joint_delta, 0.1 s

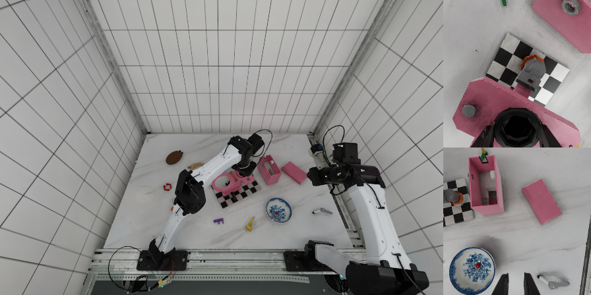R joints -6 65 74 -67 -10 -15, 268 -305 249, 52 12 -85, 20 -98 -1, 16. L joints -46 132 133 -78 -4 -13, 353 -45 144, 20 -12 -97, -54 -84 -1, 43. Camera -119 57 882, 64 1 -76, 0 -100 0

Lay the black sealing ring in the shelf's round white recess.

R500500500500500500499 L500489505499504499457
